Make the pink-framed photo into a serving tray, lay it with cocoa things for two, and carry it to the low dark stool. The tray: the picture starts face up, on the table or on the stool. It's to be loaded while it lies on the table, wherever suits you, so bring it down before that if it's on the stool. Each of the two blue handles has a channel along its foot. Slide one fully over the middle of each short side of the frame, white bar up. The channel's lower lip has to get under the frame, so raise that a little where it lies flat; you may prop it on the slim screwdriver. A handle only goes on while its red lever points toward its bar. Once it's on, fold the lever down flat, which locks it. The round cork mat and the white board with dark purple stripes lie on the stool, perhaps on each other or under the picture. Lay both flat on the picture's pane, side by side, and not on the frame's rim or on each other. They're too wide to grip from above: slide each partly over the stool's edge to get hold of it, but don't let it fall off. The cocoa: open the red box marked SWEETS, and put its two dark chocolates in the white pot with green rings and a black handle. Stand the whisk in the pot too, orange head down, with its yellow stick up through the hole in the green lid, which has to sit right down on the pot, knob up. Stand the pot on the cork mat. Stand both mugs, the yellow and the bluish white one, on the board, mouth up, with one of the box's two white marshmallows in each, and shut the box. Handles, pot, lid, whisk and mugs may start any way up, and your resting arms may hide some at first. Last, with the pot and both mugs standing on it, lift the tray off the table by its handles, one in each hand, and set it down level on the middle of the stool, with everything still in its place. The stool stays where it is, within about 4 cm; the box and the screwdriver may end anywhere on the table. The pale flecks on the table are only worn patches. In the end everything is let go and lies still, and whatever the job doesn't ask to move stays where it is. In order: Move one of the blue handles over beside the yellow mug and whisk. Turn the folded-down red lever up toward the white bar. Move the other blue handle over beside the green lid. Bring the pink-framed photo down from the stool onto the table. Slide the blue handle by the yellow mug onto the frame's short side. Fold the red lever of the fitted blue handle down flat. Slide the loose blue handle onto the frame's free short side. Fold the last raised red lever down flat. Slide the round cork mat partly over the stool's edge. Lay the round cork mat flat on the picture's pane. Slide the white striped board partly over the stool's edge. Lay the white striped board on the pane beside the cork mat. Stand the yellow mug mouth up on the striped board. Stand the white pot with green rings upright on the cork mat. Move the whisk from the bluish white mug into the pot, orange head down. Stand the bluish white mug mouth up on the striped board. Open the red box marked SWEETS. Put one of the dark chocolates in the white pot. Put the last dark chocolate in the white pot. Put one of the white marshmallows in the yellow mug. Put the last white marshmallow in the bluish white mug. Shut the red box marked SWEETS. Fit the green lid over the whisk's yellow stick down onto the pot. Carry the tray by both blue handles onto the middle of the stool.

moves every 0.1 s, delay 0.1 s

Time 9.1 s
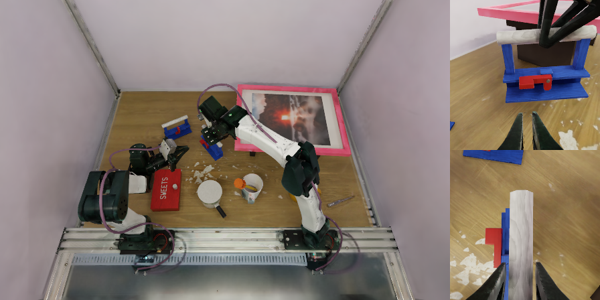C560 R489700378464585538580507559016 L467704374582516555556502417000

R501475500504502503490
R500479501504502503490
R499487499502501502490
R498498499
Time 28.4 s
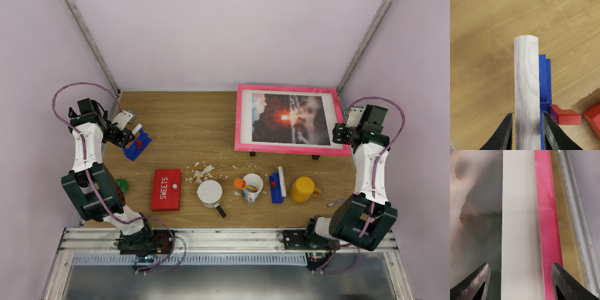C560 R610689376502569572599506491041 L410701380523587543588500452016

R520489534514494499500 L500514427498464499490
R508485523512494499500 L507519434499468500490
R502483517510494499500 L509523439501470501490
R498485513509495499500 L505530457500478501490
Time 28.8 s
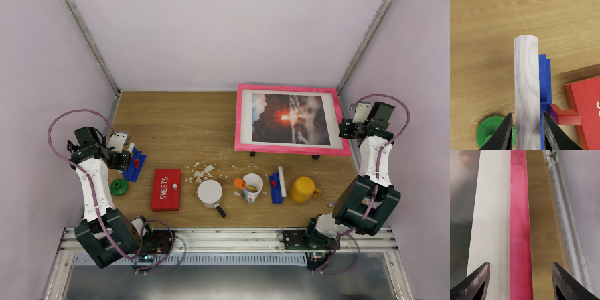C560 R617691384502564576600506492041 L412704356508587549599500484016

R498488510507495500500 L501537472498484500490
R498490509507496500500 L496535487496490499490
R497491509506496500500 L495530494496493499490
R498492508506496500500 L495519497498496501490
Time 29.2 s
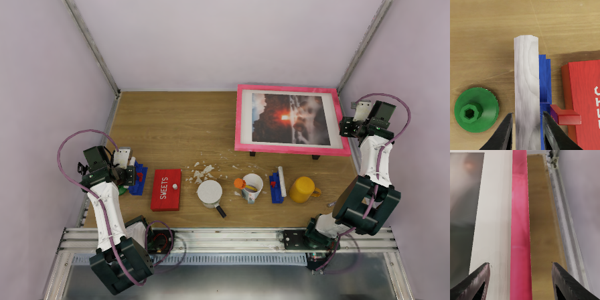C560 R617689385501563578600506494041 L413711349504588548600499495016

R499495505504497500500 L495511499500497502490
R499498503 L496509498500497502490
L496508497499497502490
R500502500 L497509496499498501490
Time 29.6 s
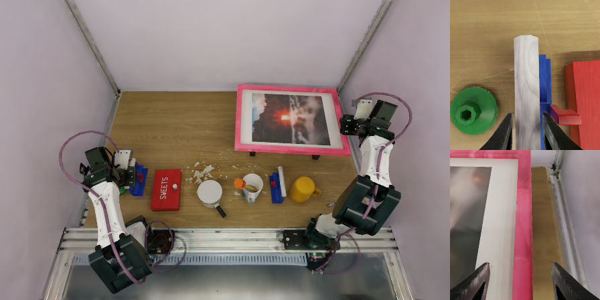C560 R617687387499558581600506497041 L412713349503587548600499496016

R500503499 L497509496
R500504499 L498507496
R500503498 L498504498
R500502498 L498500500
